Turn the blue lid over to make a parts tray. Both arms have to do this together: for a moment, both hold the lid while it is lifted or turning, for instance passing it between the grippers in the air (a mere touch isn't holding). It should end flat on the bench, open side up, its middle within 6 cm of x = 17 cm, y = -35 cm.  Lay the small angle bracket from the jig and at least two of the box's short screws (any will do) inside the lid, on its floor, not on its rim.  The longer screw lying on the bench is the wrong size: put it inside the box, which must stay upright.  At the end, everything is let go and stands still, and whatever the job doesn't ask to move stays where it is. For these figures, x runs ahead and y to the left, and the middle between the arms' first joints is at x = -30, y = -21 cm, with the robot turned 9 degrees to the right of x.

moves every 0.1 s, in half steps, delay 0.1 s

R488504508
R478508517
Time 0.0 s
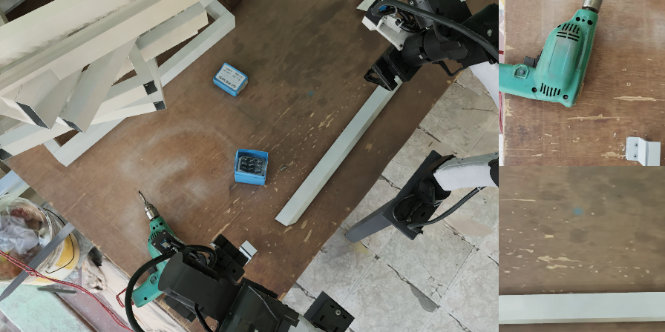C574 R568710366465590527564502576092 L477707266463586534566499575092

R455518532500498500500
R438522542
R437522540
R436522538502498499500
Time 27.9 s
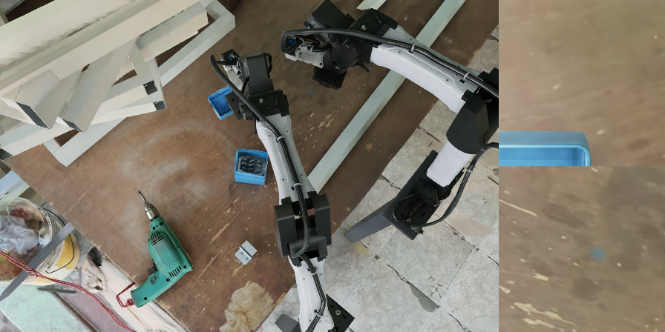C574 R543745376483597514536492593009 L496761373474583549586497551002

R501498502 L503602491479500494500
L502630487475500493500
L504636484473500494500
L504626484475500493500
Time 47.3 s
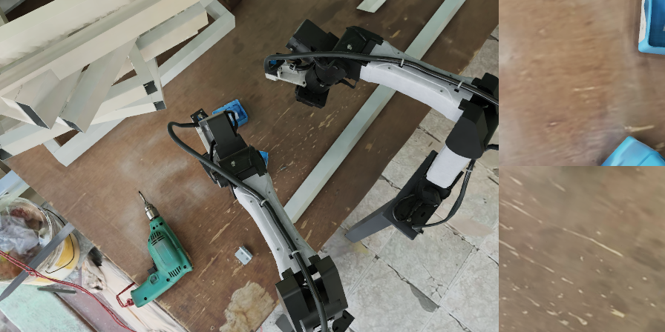C574 R529744361472596505528503596009 L484750329478590537581496558044

R452516433483490505500 L476472407497484505500
R448516420483488505500 L476474394495484504500
R457516436484492503500 L478474413497486505500
R462516438486492502500 L478474415498488507500
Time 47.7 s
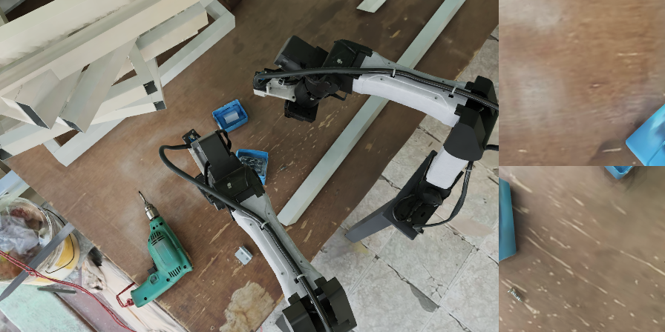C574 R523744351468595498522510597009 L482747317476591534577497563044

R462516436488492502500 L482478407497486505500
R455516428490490501500 L480478393495484504500
R465516440489494499500 L481478412497488505500
R466516443491494498500 L483478415497488505500
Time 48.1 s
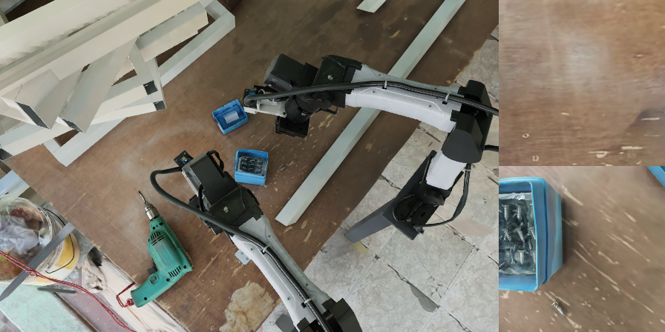C574 R517745342468594493517513598009 L479745305474592531573498568044

R462512443494494502500 L484484407495488504500
R455512434494492502500 L484484394493486504500
R463510446496494501500 L487482416497490505500
R465510460 L490482417497490505500
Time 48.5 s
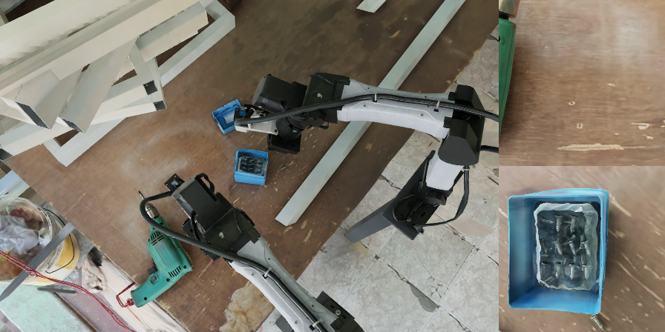C574 R513748333469594489513515598009 L476742292472592527569500572044

R461508468501496502500 L489486409495490504500
R455508468502494501500 L489488397494488502500
R461508474503494503500 L494486418497490503500
R468506485 L497488428497492503500
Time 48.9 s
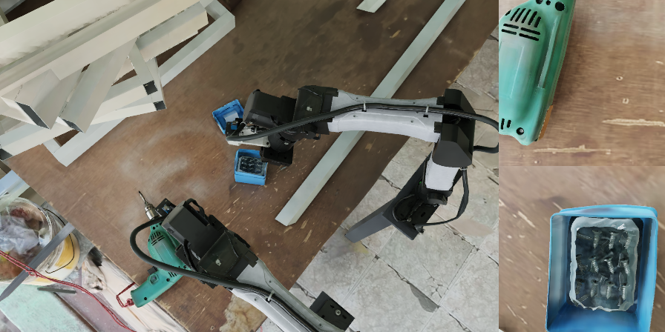C574 R509750327469594488510516598009 L473740280469593522564503576044

R475502493 L499492434496494501500
R477504494 L499494434496494501500
R477504494 L502494443498494501500
R477502494502498501500 L506496452
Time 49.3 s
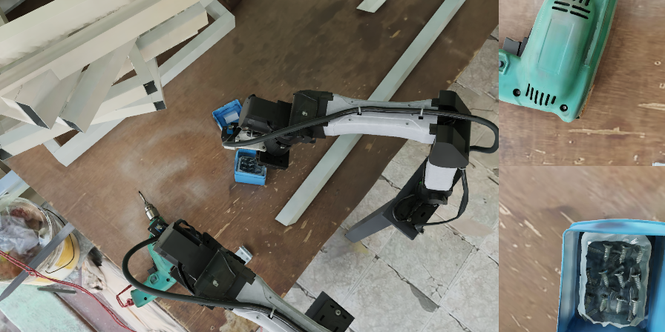C574 R507751326469594488509516598009 L471738271468593519561505579044

R477500494 L506496458500496500500
R480498496 L508498464
R484498495 L509498468
R484498496 L509498468500496500500
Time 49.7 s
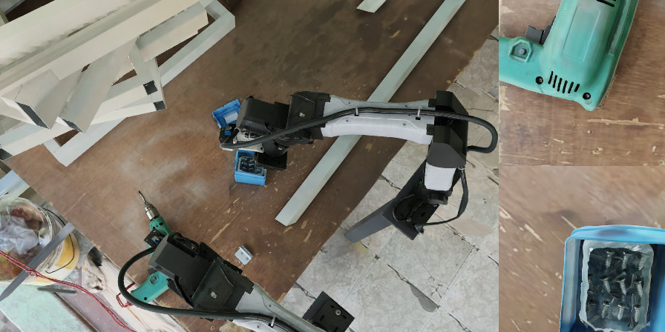C574 R506751325469594488509515598009 L470738266468593517560506580044

R484498496 L511496467
R484498496 L510498470
R484498496 L509496476
R486500496 L511498482
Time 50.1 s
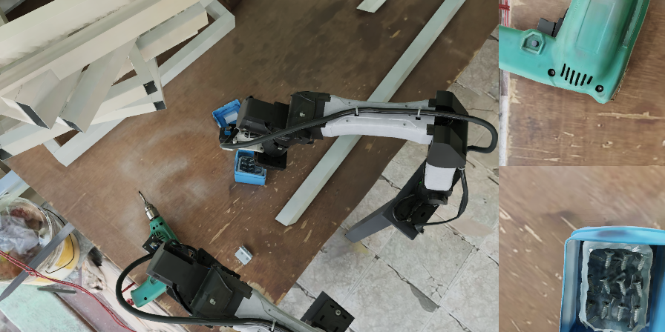C574 R506751325469594488509515598009 L469738263468593516560507580044

R486500496 L512498486
R490502495 L512498486
R491500497 L512498486
R491498497 L512498486
R491500497 L512498486
R491500497 L512498486
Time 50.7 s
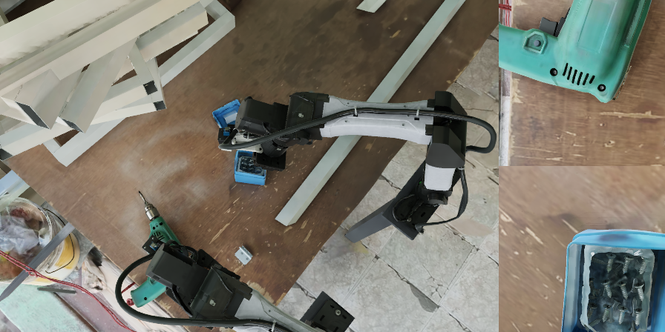C574 R506751325469594489509515599009 L470738263468593516560507580044

R491500497 L509498489
R491500497 L506502494
R491500497 L503504497
R493500498 L501504498
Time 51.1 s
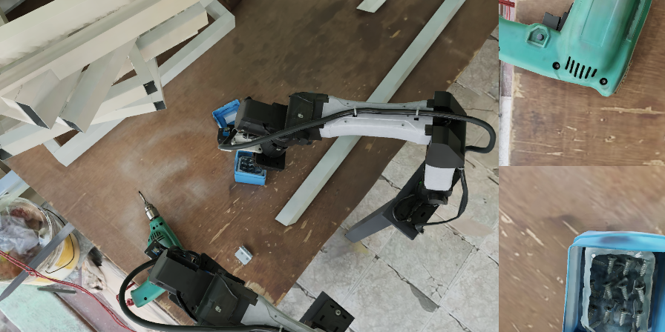C574 R505751325469594489508515599009 L471737262467593516559507580044

R494498500
R496498501
hold
hold
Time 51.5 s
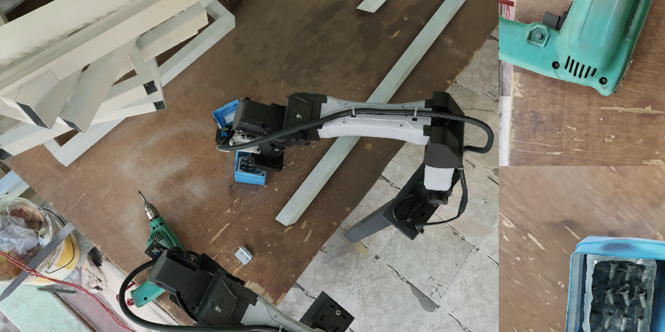C574 R504751325468594489508515599009 L471737261467593517559507580044

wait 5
R492522507503502497500
R483544512505504494500
R479562515506506492500
R482568516505506490500
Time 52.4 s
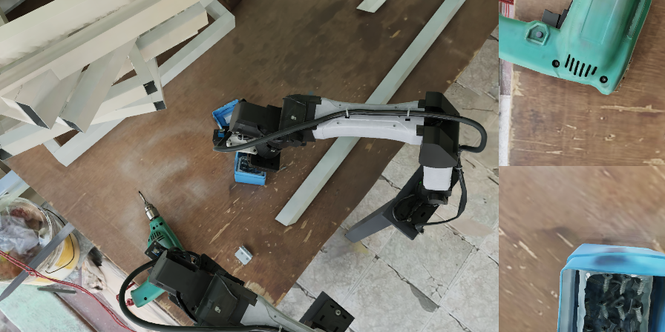C574 R502755326469595490509513599009 L471737261467593516559506581044

R485566513503506491500
R486566508502504491500
R489556505500502494500
R491544505
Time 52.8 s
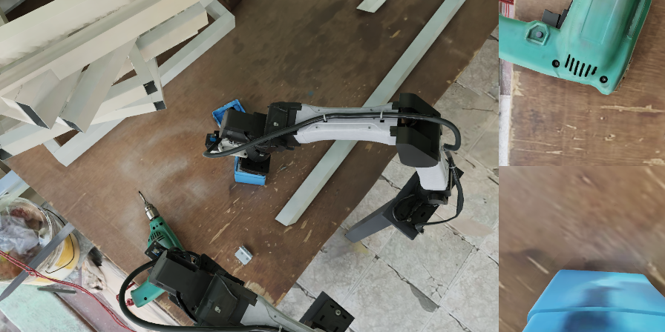C574 R499766328473596493512511599009 L471737261467593516559506581044

R499538502500500494500
R506538500499500490500
R510534499499500490500
R516536499499500490500
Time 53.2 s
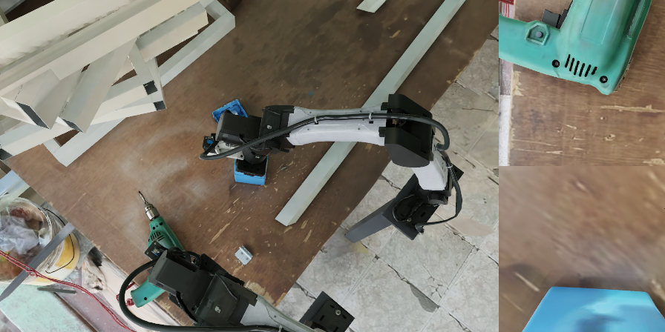C574 R498770328474596492513511599008 L471737261467593516559506581044

R518536499499500490495
R518536499499500490495
R518536497497500489495
R518536497497500489495
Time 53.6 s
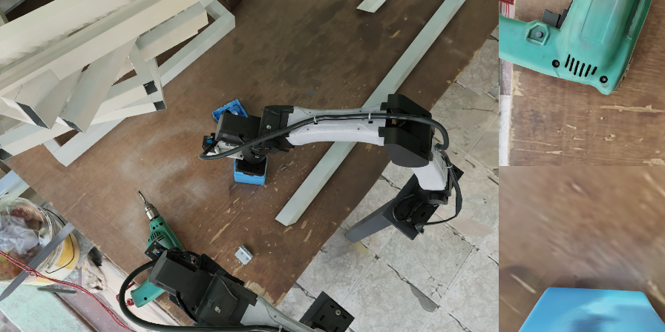C574 R498770328475596493513510599005 L471737261467593516559506581044

R518536497497500490495
R524522495497500490508
R532508495497500489500
R540482494497500490500
R548454492498500494500
R548420492501500502500
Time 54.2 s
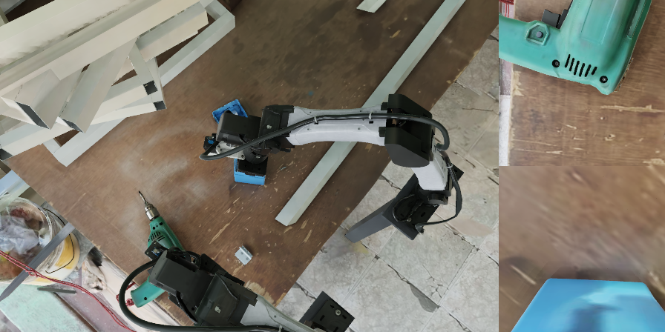C574 R500770328478597493513510599005 L471737261468593516559506581044

R538390493502500514500
R534384494503500518500
R530396495501500518500
R524434495501500510500
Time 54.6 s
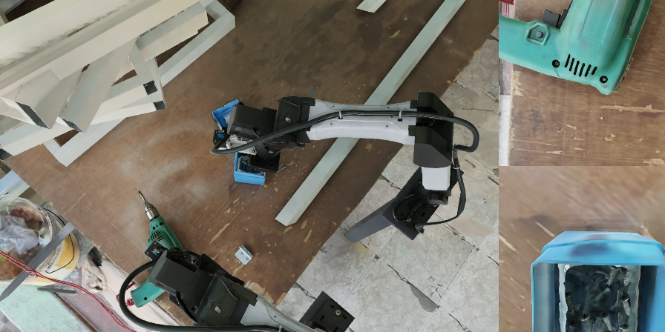C574 R505755327473596494513510599005 L471737261468593516559506581044

R518464497
R512480498
R510482497
R510480497
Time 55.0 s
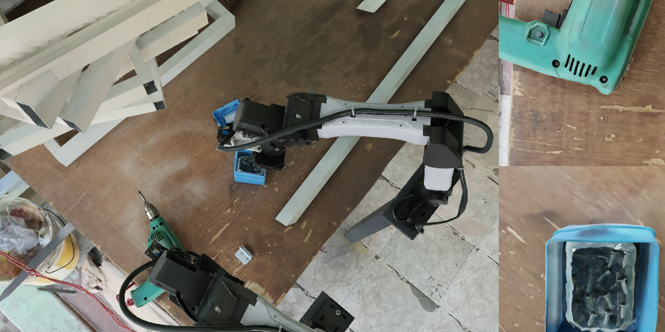C574 R506751327471596494512510599005 L471737261468593516559506581044

R510482497
R510482497
R510480497
R510480497
R510480497
R510480497
R508480498
R506480498
R504484499
R504490499
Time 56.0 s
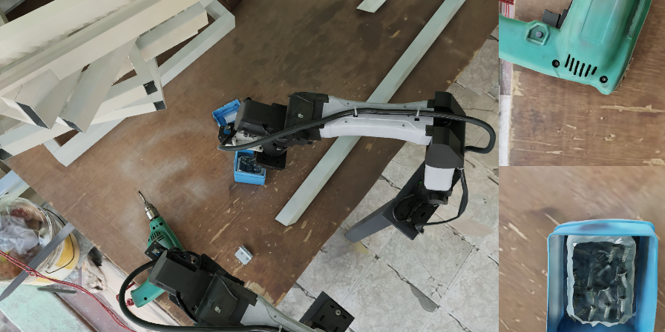C574 R507750327471596494512510599005 L471737261468593516559506581044

R504490499
R504490499
R504490499
R504490499
R504490499
R504490499
R504490499
R504492499
R504496499
hold
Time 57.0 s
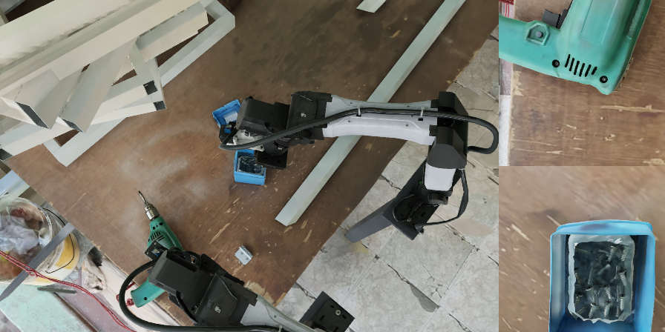C574 R507749327470595494512510599005 L471737261468593516559506581044

R502504499
R502504499
R494504508499504498500
R488504514498510499500
R467506537498524499500
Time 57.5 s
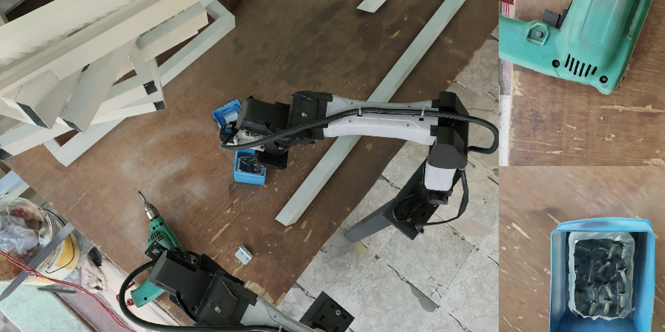C574 R507748327470595494513510599005 L471737261468593516559506581044

R450510557496534499500
R443526574494544495500
R445538588493550492500
R459536571495542491500
